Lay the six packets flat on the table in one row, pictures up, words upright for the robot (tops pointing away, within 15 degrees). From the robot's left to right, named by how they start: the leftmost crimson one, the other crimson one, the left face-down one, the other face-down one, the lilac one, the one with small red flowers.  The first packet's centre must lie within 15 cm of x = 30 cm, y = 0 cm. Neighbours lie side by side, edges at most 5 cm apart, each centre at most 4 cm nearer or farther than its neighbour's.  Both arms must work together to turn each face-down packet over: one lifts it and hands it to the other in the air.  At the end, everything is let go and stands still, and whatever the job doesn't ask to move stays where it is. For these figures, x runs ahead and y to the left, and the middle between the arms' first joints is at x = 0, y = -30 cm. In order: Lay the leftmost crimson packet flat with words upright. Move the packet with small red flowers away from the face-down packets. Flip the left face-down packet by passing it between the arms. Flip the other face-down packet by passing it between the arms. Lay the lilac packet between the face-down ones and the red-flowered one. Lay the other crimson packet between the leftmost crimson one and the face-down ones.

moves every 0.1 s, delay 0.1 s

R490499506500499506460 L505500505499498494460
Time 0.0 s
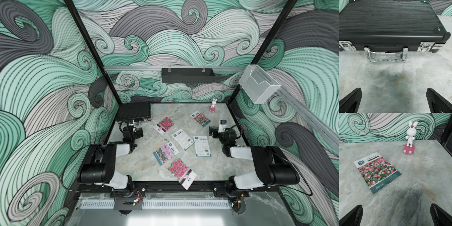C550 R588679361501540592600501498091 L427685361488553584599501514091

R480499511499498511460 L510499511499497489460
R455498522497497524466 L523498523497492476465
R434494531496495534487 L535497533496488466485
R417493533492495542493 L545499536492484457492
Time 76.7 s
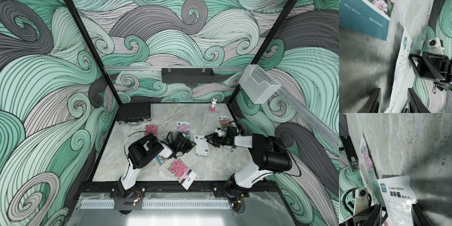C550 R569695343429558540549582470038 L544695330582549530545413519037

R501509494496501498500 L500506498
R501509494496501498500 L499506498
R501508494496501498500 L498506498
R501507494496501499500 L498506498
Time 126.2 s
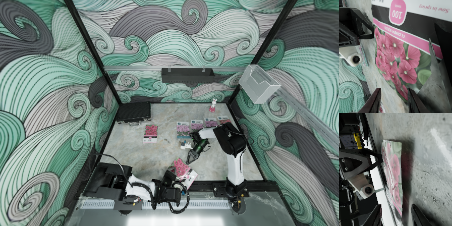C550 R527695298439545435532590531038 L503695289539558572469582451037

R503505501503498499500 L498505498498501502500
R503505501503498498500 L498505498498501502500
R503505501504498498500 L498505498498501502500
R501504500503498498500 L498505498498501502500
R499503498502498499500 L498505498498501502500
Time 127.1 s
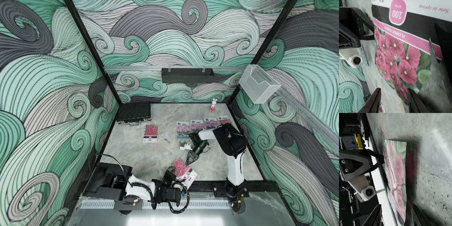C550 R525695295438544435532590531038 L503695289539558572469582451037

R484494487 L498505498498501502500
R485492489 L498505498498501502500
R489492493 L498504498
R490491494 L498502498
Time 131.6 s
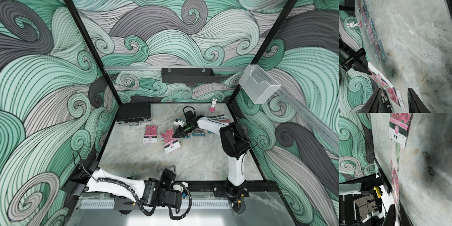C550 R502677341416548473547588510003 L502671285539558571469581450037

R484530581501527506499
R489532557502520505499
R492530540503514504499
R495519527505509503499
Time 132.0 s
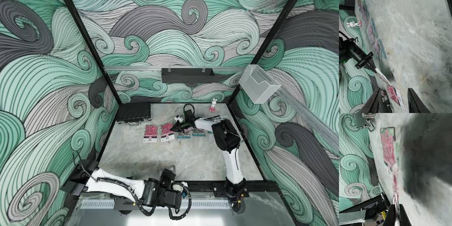C550 R498687359411545491546589497003 L501671286539558571470581450037

R497513519505506502499
R499511514504505501499
R500511512503505500499
R501512510502504500499
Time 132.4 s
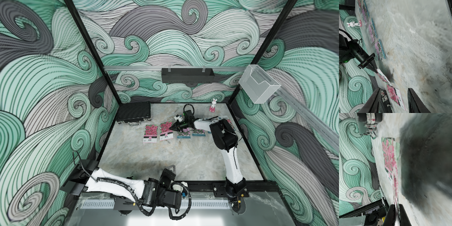C550 R497688362410543495543590498003 L501670286539558571470581450037

R502513509502504499499
R502514508502504499499
R502514508502504499499
R502512507501503499499
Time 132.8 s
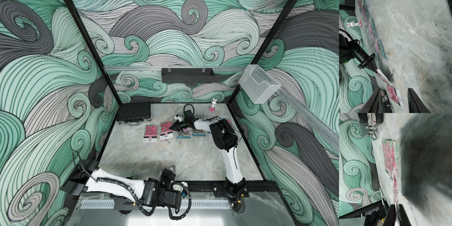C550 R497689363410543496543590498003 L501670286539558571470581450037

R501507507
R500500505
R499496504
R499496502
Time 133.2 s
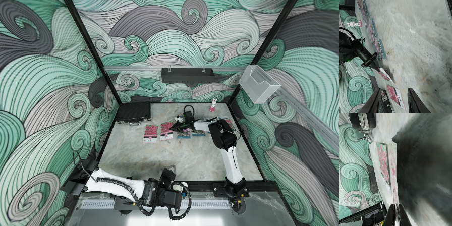C550 R498692364410544498544590497003 L501670286539558571470581450037

R499497501
R499497500
R499497500
R499497500
R499497500
R499497500
R499497500
R499497500
R499497500
R499498500
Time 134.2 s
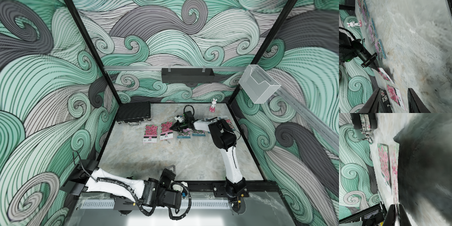C550 R498692365410544499544590497003 L501670286539558571470581450037

hold
hold
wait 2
R500500499500500499537
R499500499500500498537
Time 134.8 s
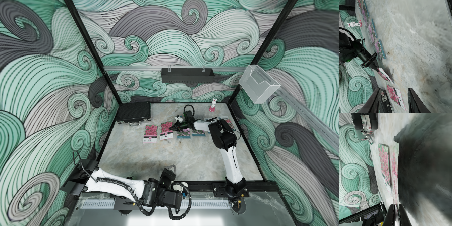C550 R498692365410544499544590497008 L501670286539558571470581450037

R499501499500500492525
R499503500501501486500
R507503499502500483500
R515504494501499482500
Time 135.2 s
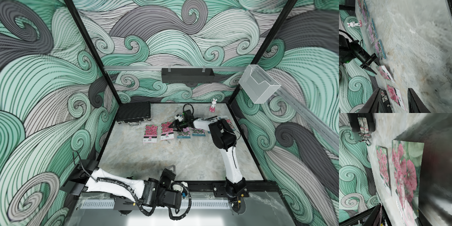C550 R498691366413550500550587497038 L501670286539558571470581450037

R527499492500499486500
R535489494500500491500
R542471499502502495500
R548460504504504496500
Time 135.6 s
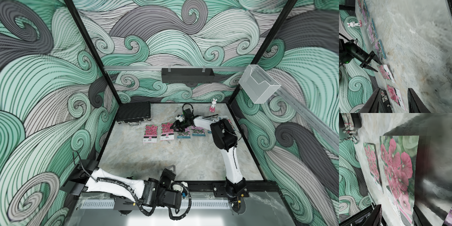C550 R503691364420560498560580496038 L501670286539558571470581450037

R559456506505508496500
R565457506506511495500
R575462503506516493500
R581466503506519492500
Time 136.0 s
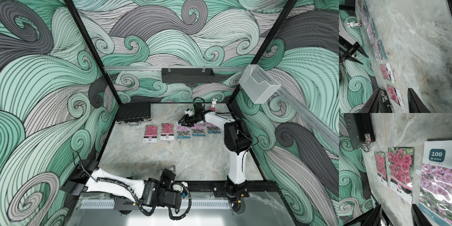C550 R521676369421561510561579495038 L501670286539558571470581450037

R585469498507521491500
R586471495507522490500
R585475487507523489500
R584477483506524489500
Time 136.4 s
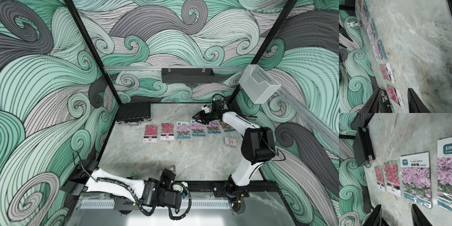C550 R548664370431564533564576487038 L501670286539558571470581450037

R583480474506525489500
R583482470506526488500
R578487464505526488500
R573490462504525488500
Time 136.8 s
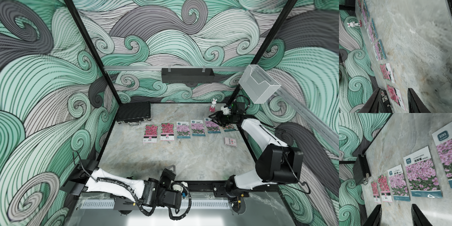C550 R575654363449566556565572475038 L501670286539558571470581450037

R555497467502520490500
R539502473500515492500
R521507483499509495500
R510510490498504497500
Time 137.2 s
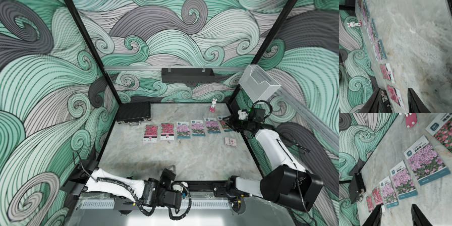C550 R592650354468566568565568465038 L501670286539558571470581450037

R505510494498502498500
R504508496498501498500
R503508496
R503508496
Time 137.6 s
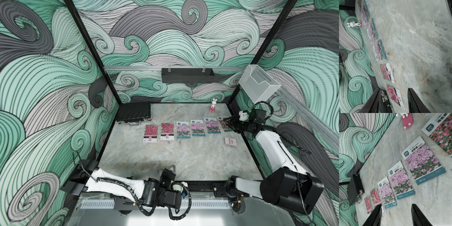C550 R593650353470567568565567463038 L501670286539558571470581450037

R502507496
R502504498
hold
hold
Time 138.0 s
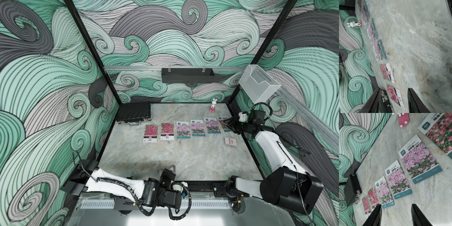C550 R594652352471568567565565461038 L501670286539558571470581450037

hold
R500498500
hold
hold
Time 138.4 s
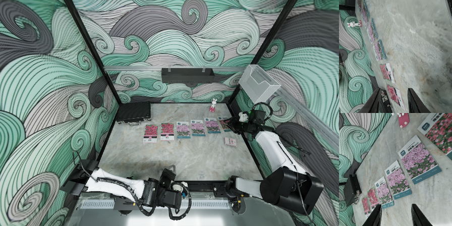C550 R594652352472568567565565462038 L501670286539558571470581450037

hold
hold
hold
hold
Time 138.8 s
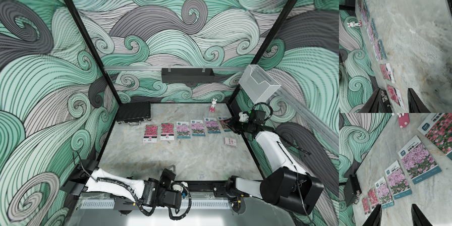C550 R594652352472568567566565462038 L501670286539558571470581450037

hold
hold
hold
hold
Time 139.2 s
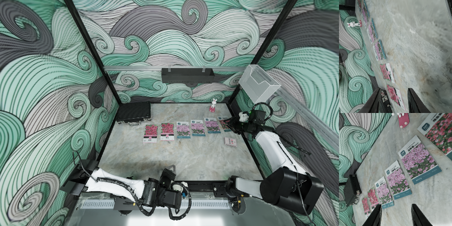C550 R594652352472568567565565462038 L501670286539558571470581450037

done
